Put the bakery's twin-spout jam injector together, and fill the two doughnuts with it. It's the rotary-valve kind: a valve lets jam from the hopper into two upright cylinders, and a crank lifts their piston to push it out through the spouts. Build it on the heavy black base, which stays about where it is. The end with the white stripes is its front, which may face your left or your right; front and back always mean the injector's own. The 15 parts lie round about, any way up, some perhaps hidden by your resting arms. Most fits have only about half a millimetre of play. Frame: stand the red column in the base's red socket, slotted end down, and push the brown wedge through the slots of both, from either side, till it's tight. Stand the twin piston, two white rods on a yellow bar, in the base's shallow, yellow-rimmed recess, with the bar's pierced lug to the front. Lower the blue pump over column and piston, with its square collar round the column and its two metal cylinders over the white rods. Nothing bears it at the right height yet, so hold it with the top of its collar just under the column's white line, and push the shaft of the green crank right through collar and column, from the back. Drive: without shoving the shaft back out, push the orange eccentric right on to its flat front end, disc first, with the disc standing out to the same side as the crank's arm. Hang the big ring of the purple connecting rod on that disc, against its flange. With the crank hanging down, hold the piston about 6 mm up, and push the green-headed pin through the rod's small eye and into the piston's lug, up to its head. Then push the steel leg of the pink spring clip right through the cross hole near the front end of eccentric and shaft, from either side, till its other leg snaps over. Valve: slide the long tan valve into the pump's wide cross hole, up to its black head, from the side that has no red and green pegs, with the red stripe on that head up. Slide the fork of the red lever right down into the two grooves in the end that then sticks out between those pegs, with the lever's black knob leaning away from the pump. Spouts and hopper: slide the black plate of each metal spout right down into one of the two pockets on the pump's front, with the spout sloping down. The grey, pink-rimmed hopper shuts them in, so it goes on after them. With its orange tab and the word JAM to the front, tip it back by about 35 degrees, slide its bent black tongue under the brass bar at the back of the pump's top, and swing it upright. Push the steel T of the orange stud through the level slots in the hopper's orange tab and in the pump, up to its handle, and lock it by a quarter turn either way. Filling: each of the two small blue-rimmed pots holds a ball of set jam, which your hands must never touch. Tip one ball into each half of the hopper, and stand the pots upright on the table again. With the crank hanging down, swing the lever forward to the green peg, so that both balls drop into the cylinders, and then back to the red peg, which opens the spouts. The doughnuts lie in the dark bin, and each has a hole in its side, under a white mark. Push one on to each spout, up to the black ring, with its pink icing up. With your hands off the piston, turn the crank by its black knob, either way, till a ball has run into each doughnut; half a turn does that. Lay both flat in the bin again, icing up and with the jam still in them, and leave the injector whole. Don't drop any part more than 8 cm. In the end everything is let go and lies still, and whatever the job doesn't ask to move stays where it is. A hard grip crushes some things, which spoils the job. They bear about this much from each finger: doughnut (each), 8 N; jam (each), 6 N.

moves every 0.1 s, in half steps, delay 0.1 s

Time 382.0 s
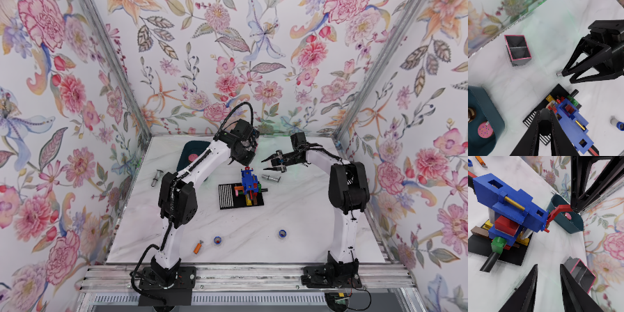C551 R536691392411546505476446581032 L516676389533587537577497437015

L500494500
L500494500
L500494500
L500496500
L500500500502500499506
L500508500
L500514500
L500506500
L500496500
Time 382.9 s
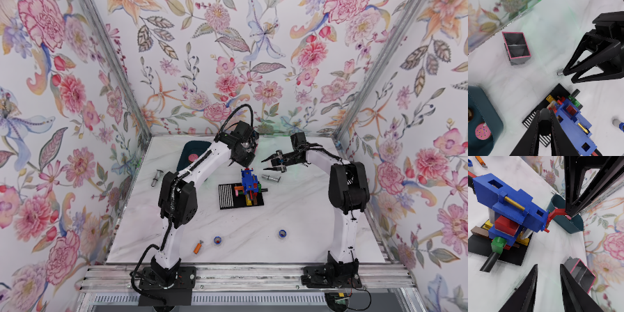C551 R536691392411546505476446581032 L516679389533587536577497437015

L500490500
L500490500
L500488500
L499488498
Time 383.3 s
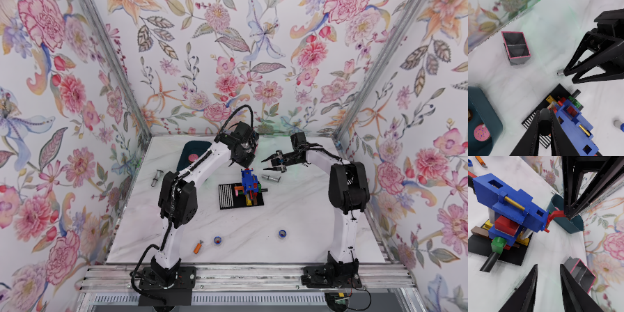C551 R536691392411546505476446581032 L516679389533587537577497437015

L499488498
L499488498
L500490500
L500494500
hold
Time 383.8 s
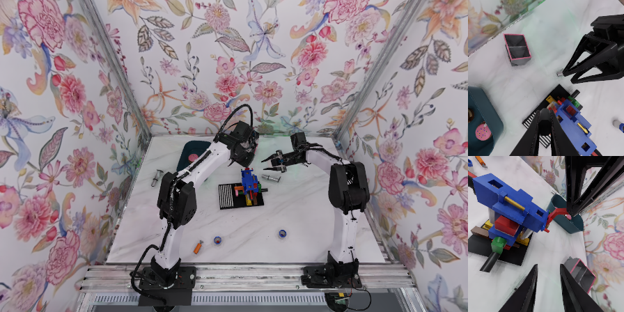C551 R536691392411546505476446581032 L516678389534586538577497437015

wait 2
L502508499
L503512498500502503500
L503512498
L506514498
L504520499
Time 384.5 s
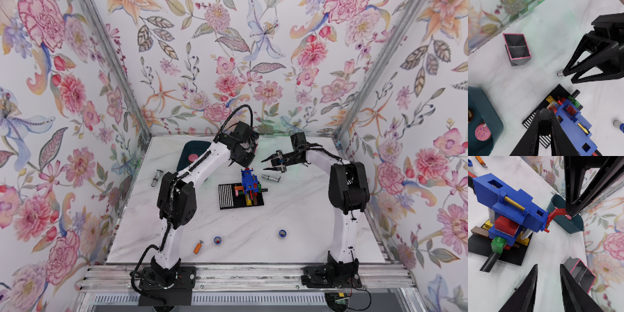C551 R536691392411546505476446581032 L516678389534586538577497437015

L504520499
L503516500
L503508500
L503508500
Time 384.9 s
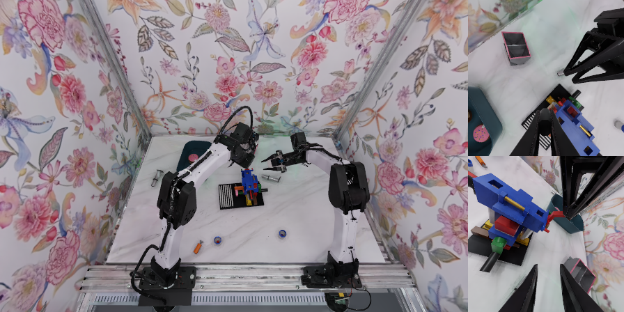C551 R536691392411546505476446581032 L516680389534586537577497437015

L503508500
L503508500
L502508499
L502508499
L503508500
L502504499
L502504499
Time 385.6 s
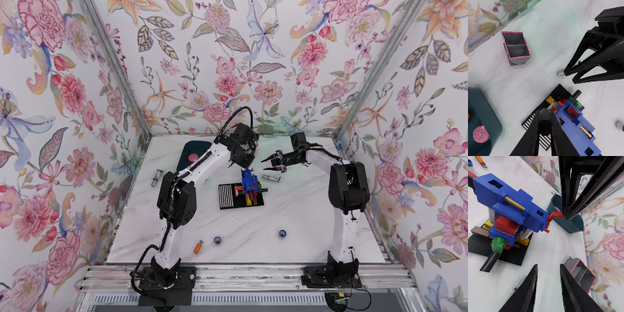C551 R536691392411546505476446581032 L516680389533586538577498436015

L502504499
L502504499
L502504499
L502504499
L500504500
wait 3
L498502501500500500527
L496500501500500500527
L493494498500500500516
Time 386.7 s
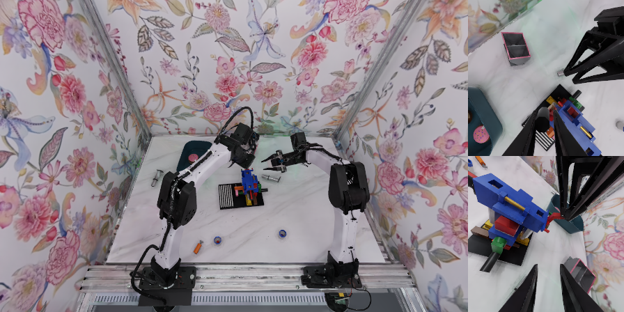C551 R536691392411546505476446581032 L516680389534586538577498436041

L491486494
L487474490
L482464486
L476448478
L469430473
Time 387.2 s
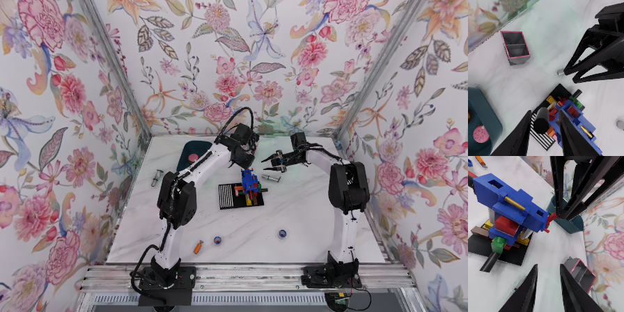C551 R536691392411546505476446581032 L515680388533587537577498436041

L475432477
L482442483
L487458490
L488470491
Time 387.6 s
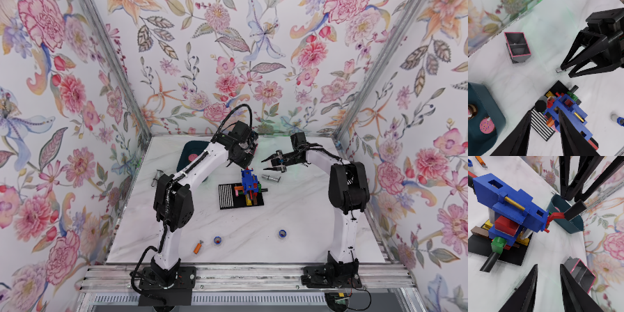C551 R536691392411546505476446581032 L514675385533587537577498436041

L489474496
L492476499
L496484501
L498494501
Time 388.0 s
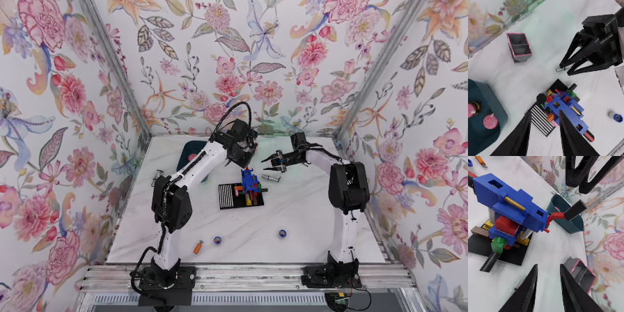C551 R536691392411546505476446581032 L513671385533586538577499436041

hold
L501506502
L501504502
L501504502
L501504502
L501504502
L501504502
L501504502
L501504502
R514494502495506494505 L473496501500500497500
R525488503487514487505 L445488497502500493500
R529484505485518484500 L432484494503500490500
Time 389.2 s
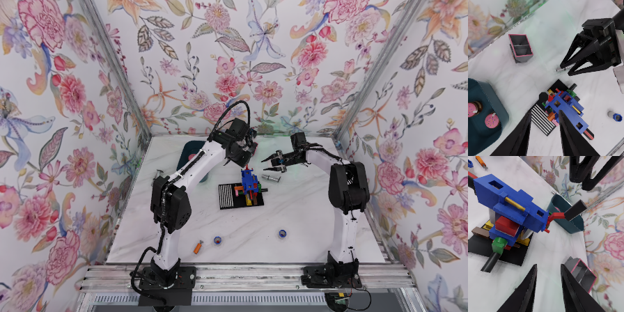C551 R536691391412547504476448582037 L509672385533587537577498436041

R536482508486520478500 L426474489506502488500
R542478508487522477500 L433470485509504486500
R545472506488524474500 L431478479509506486500
R535472503491518479500 L456488486507506490500
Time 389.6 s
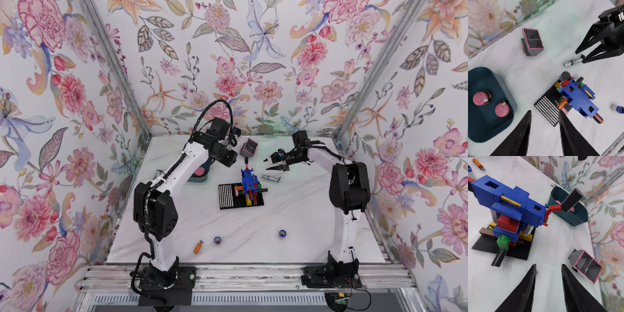C551 R541691392416554506480459589037 L494668383537584540579495439041

R536468501493518478500 L457490483507508490500
R537466502493518478500 L453494478509508488500
R541464501491522474500 L439498466510508487500
R536466501494518479500 L455494477510504490500
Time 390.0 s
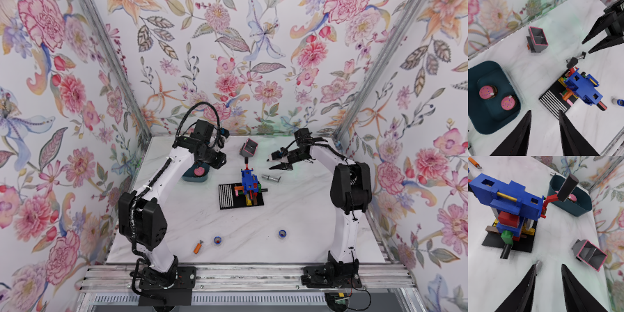C551 R544690393422562507483468593037 L484668379540582542579493439041

R534468499496518478500 L459490476513506487500
R534472499493518478500 L460496470513508487500
R537472499491520474500 L446508456513508487500
R531470501496516478500 L460500470513506490500
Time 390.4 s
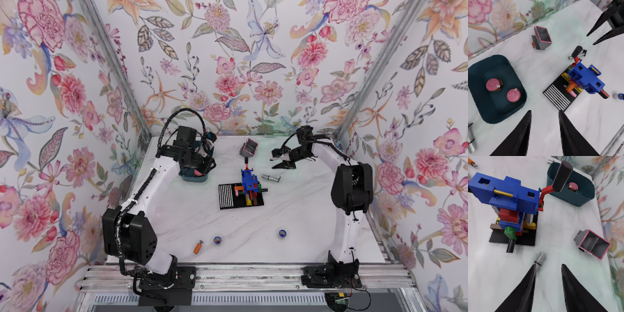C551 R547688393428569509488475596037 L474668374543578546579492439041

R532480499493516478500 L467500467517508489500
R532486499491518474500 L466506463519508488500
R533488500489520473500 L454518447516508488500
R526490501493516478500 L468508464514506492500
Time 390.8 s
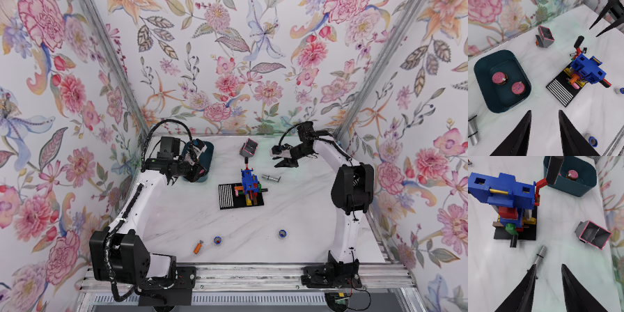C551 R550686394435575510493480598037 L465669367546573551579492440041

R524502499489516476500 L478508464518508491500
R523510497485516474500 L479520456521510491500
R521514501484518472500 L465534438523508490500
R514518499487514477500 L478518459520506493500
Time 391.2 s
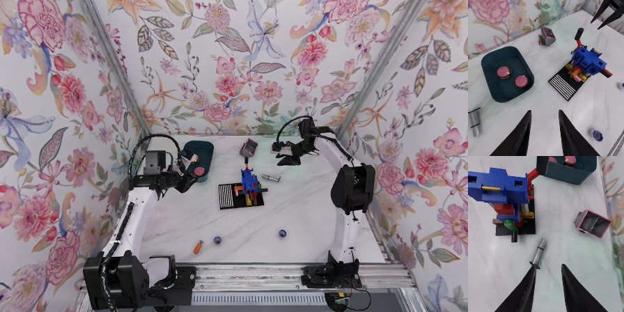C551 R553685395442581511499486599037 L458672359548567557580495440041

R512532496483516471500 L488518461522510493500
R512538499479520466500 L488526458525510493500
R511530502484516469500 L491530462518508494500
R509538498482518466500 L501514479512508496500
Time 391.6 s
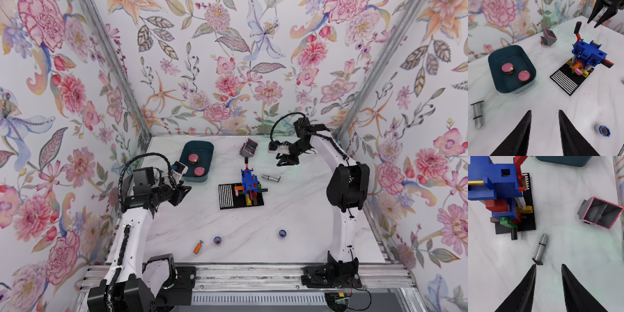C551 R553689396452587508505494600037 L452677352548560564581499441041

R509544496480520460500 L513498500510510497500
R505550496480524455500 L512502503505510496500
R502556493479524453500 L510506500502508496500
R510542487484520462500 L512508499500506497500
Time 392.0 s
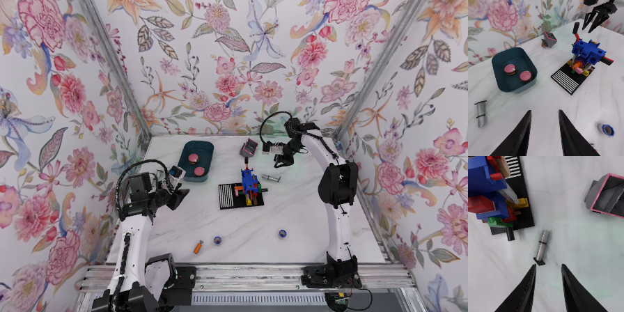C551 R550695396467594503513502599037 L453675352550557565579502439041

R514536489488520461500 L509510498
R519530488491520462500 L504508499
R515526493493518465500 L504504499
R513526490493516465500
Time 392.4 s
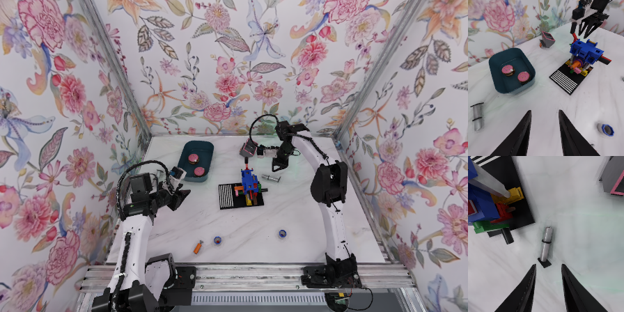C551 R550700394481598499523505597037 L454676352551557565578501438041

R514526489493516465500
R517522489496516465500
R518518491499514468500
R519516488499514466500
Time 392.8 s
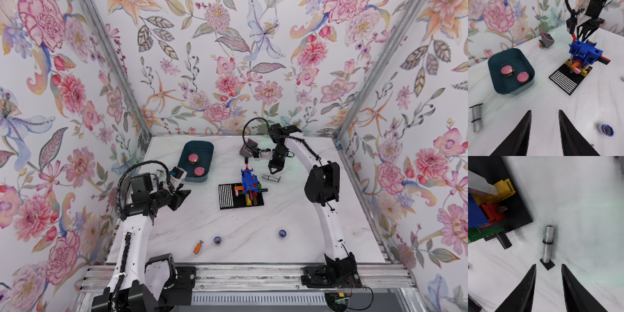C551 R550704393493600497530505595037 L454676352551557565578501437041

R519514488499516463500
R518512491500512467500
R518508494499508476500
R519504495499504483500
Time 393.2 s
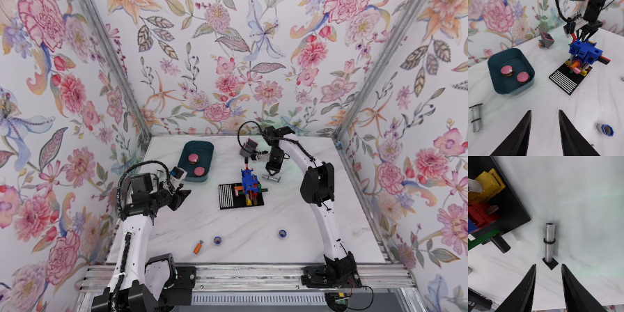C551 R549706392504600496536502593037 L454676352551557564578501437041

R520500500500502487500
R517500499502500489500
R517500499502500489500
R513500500501498492500
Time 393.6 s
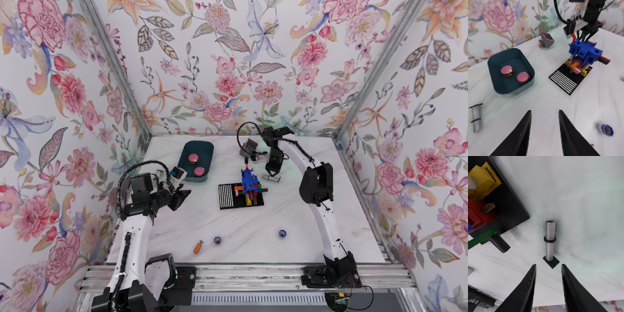C551 R551706392507600496538501593037 L454676352551557564578501437041

R509500498
R504500499
R502500499
hold
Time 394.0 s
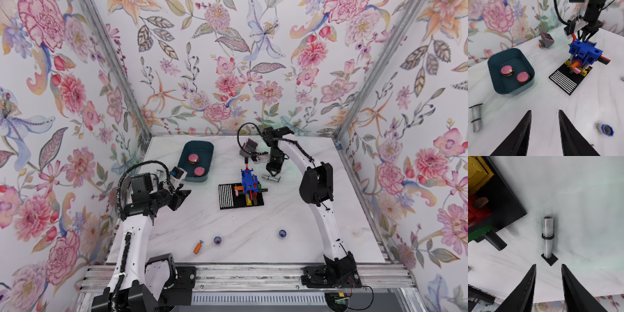C551 R552705392509599496538500593037 L454676352551557564578501437041

hold
hold
R503516500
R507530502
R508544504
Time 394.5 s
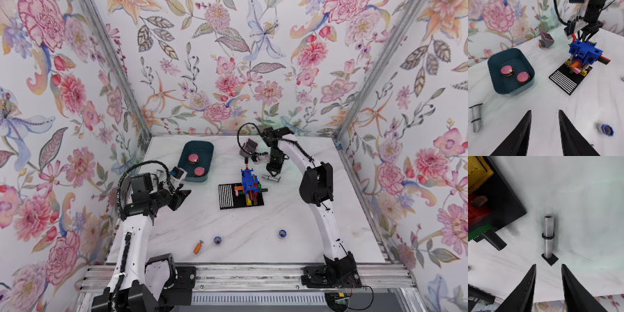C551 R552708390510599494537502593037 L454676352551557564578501437041

R503538510507500502500
R498524517511498504500
R497514520514500505500
R497502522515500506500
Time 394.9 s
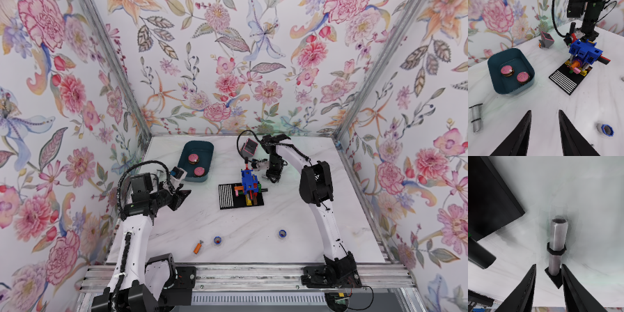C551 R553717389512599491537504593037 L454676352551557564578501437041

R497496520514500505500
R499490518512500506500
R499482518512500506500
R499486516511500504500
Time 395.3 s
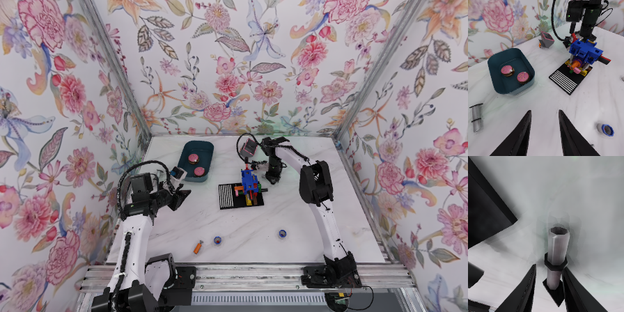C551 R553720389511599492537503593037 L454676352551557565578501437041

R501488514511500504500
R501490514511500504500
R501488514509500506500
R501488514508500504500
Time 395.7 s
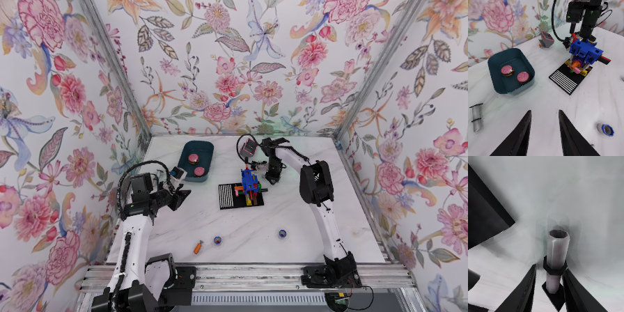C551 R553721389511599493536502593037 L454676352551557565578501437041

R501488514508500504500
R503488513508500504500
R501488514508500504500
R503488513508500504500
R501488512508502504500
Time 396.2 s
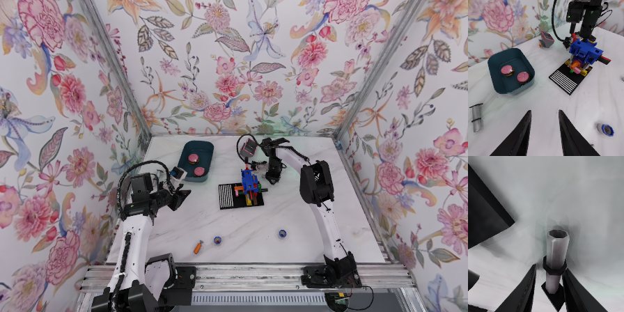C551 R553721390511599494536501593037 L454676352551557565578501437041

R502488509507502502500
R499488506
R497488502
R497488500
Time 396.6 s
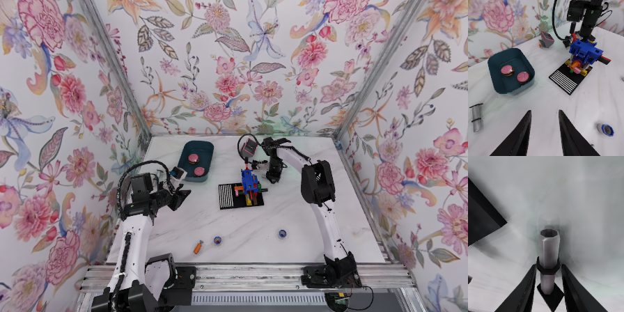C551 R553721391510599497537500593037 L454676352551557565578501437041

R499488498
R499492498
R498496497
R499500496
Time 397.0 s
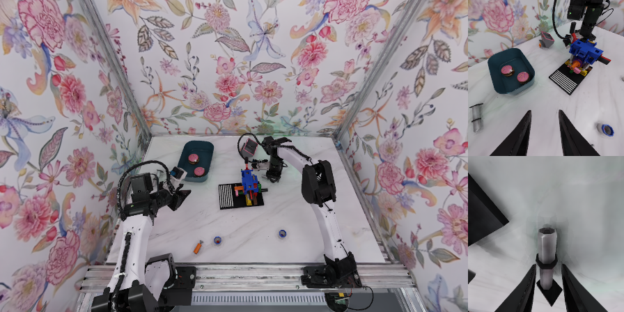C551 R553720392509600498537499593037 L454676352551557565578501437041

R499500496
hold
hold
hold
hold
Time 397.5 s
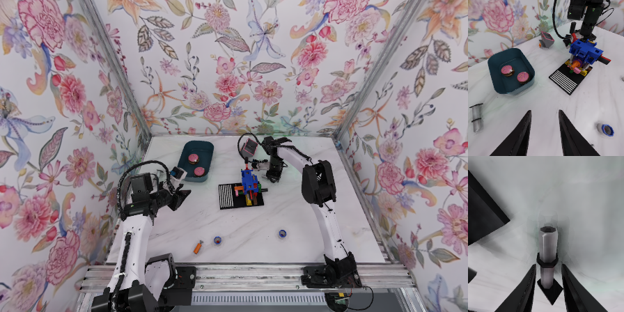C551 R553720391509600497537499593037 L454676352551557565578501437041

hold
hold
hold
R497500500500498500463
R494500499500498500463
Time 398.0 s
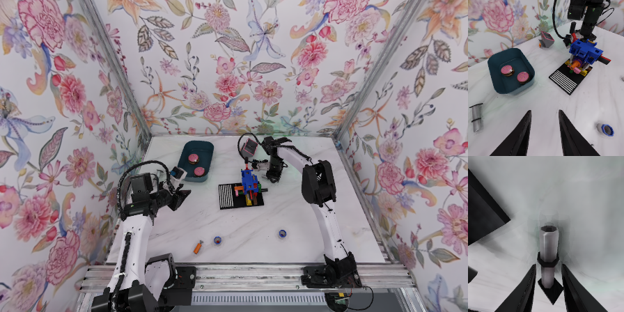C551 R554720391509600497537499593016 L454676352551557565578501437041

R496488501500498500484
R497474500500500500485
R496456501500500500485
R496444498
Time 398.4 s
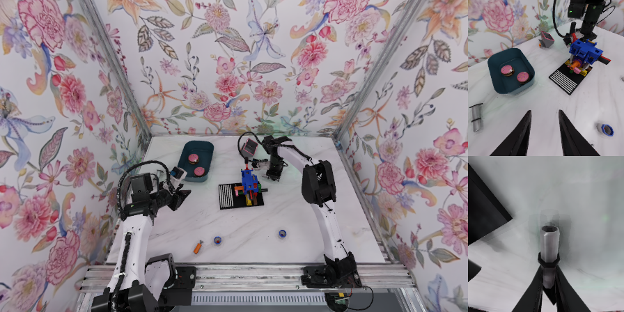C551 R553717392509600497537499593016 L454676352551557564578501437041

R498458497
R498478491
R500498487
R500502490
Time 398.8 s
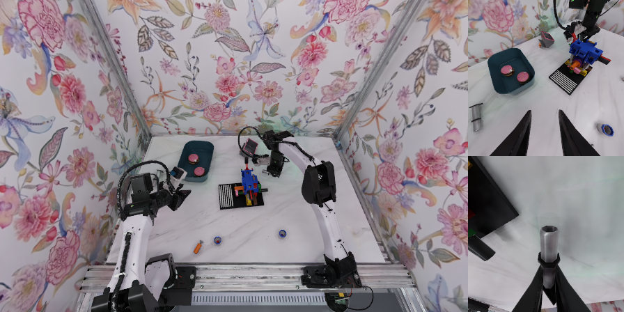C551 R553711392509600498538499593016 L454676352551557564578501437041

R496502495
R498502497
R496502498
R497502500
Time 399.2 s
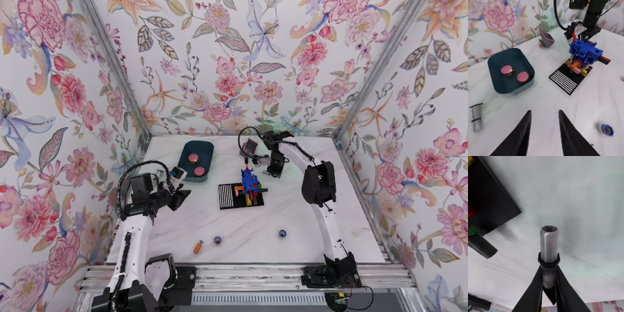C551 R553711391509599497537499593016 L454676352551557564578501437041

hold
hold
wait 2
R516468495509502498490
R536434491518506497490
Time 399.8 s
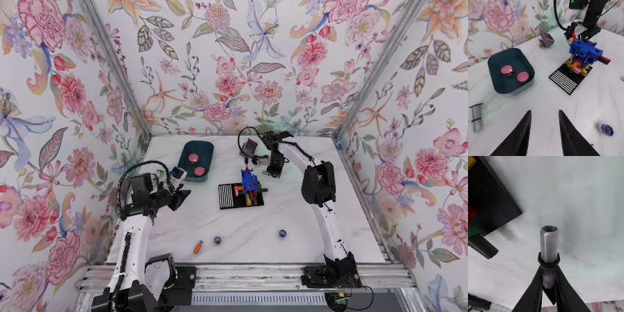C551 R553711391510599497537499593016 L454676352551557564578501437041

R539392482530506497490
R533358487543506497490
R508350491550500500490
R491360492550496497490
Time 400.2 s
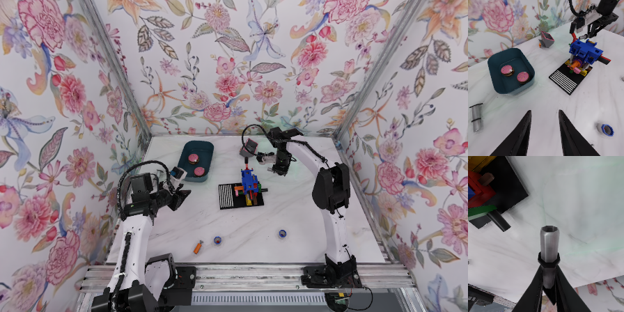C551 R558691386511599512539484591016 L454676352551557564578501437041

R461384485546486495490
R440400480542480493490
R434424483538480491490
R435440487536482491490
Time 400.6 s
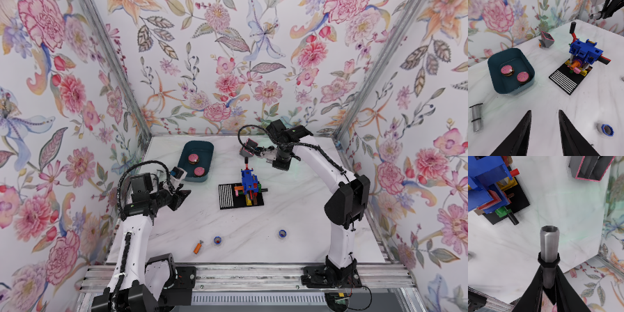C551 R549673381510593534527464589016 L454676352551557564578501437041

R442454494532484493490
R440468493530484493490
R434476493530484490490
R427480490530484490490
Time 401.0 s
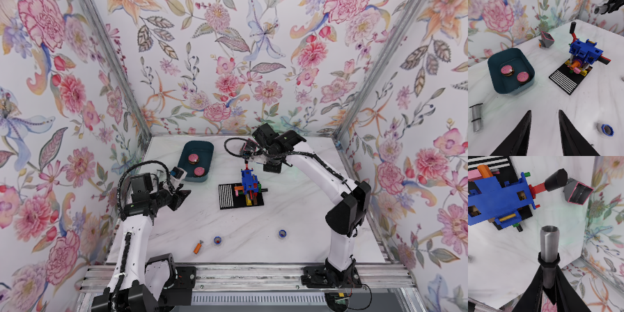C551 R538668377510588546515453587016 L454676352551557564578501437041

R425494487530482490490
R427506487527484489490
R430514488527486489490
R430518488527486489490
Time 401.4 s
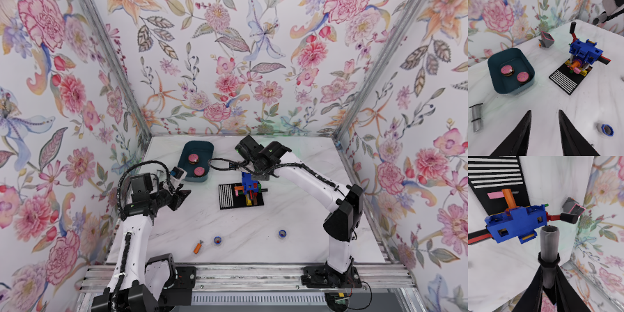C551 R525669371510583555500444583016 L454676352551557564578501437041

R431532485526486488490
R435542484525488486490
R441550485522488486490
R447554490520492487490
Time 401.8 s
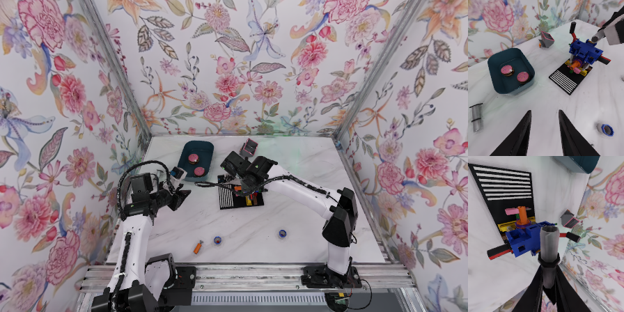C551 R515673364508577564488437577016 L454676352551557564578501437041

R458554494519494488490
R468552501517496489490
R478546504515498493490
R480542507514500495490
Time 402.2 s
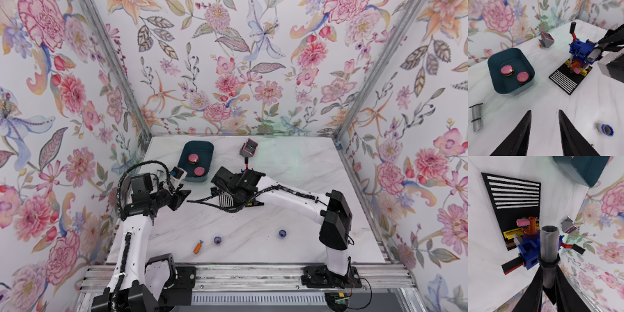C551 R510679360509573568481435573016 L454676352551557564578501437041

R483538508512500496490
R486536511510500497490
R491538512508502497490
R493538513506502498490
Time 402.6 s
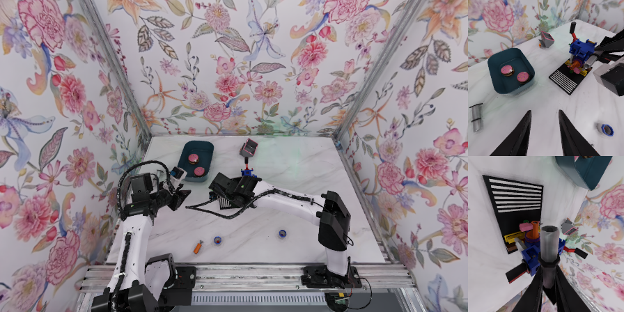C551 R509682360509571570479433571016 L454676352551557564578501437041

R494538512506502498490
R494538512
R496534511
R494526512
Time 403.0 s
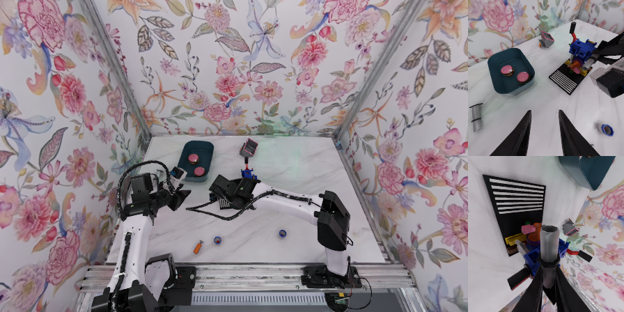C551 R509685360509571570479433571016 L454676352551557564578501437041

R494522512
R496522511
R496522511
R496522511
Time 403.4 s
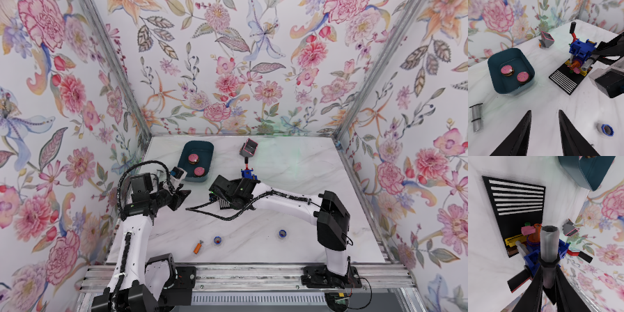C551 R509685360509571570480432571016 L454676352551557564578501437041

R497520510
R499512506
hold
R500496503
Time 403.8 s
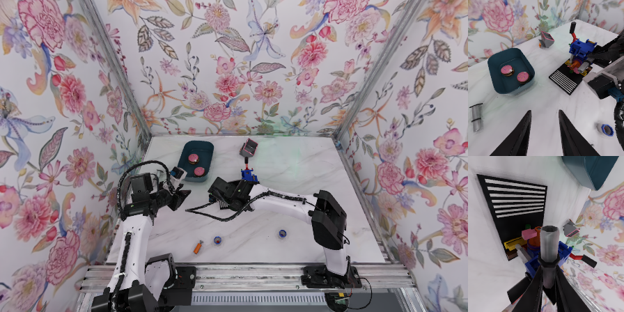C551 R508688361511569571479432570016 L454676352551557564578501437041

hold
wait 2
R504502502
R506508505
R506508505
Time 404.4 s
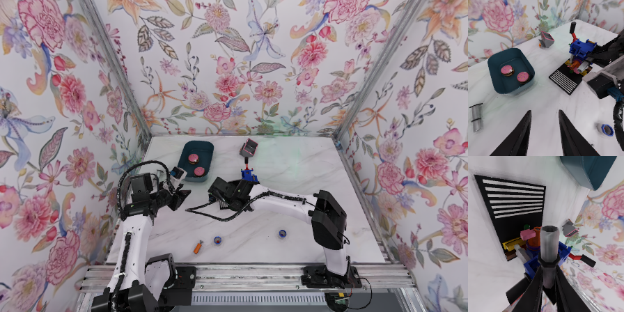C551 R508689361510569572479431570016 L454676352551557564578501437041

R505508504
R502506503
R502504503
hold
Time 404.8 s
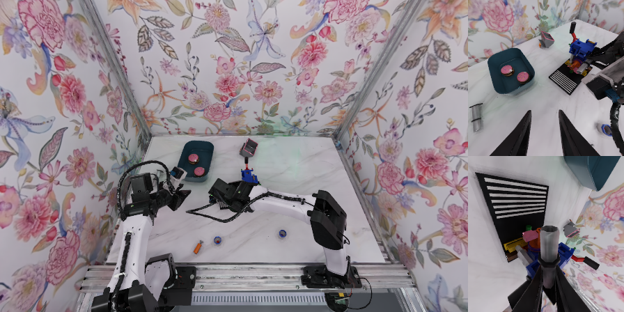C551 R508690361511569571478431569016 L454676352551557564578501437041

R501496502
R502496503
R502498503
hold
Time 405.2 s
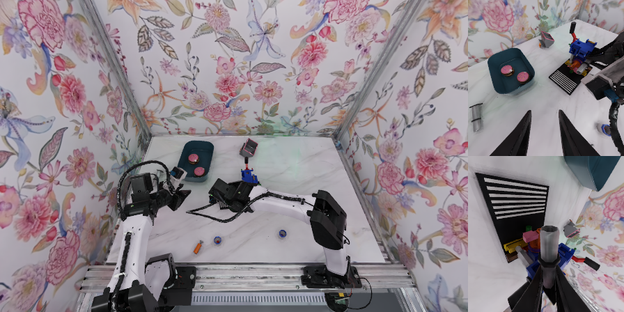C551 R508690362510569572478431569016 L454676352551557564578501437041

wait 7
R499498496
R498498494498500501490
R498498494
R498498494
R499496496
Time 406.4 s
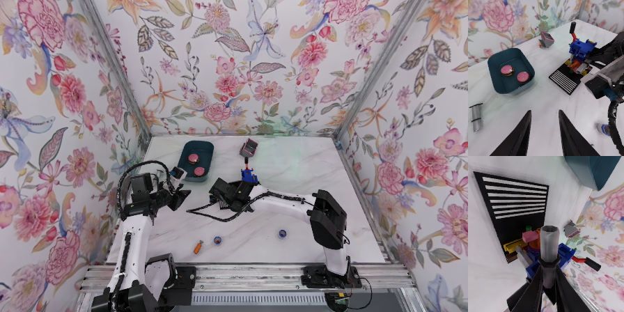C551 R509691362510569571478432570016 L454676352551557564578501437041

R499496496
R499496498
R499496498
R500496500
R500496500
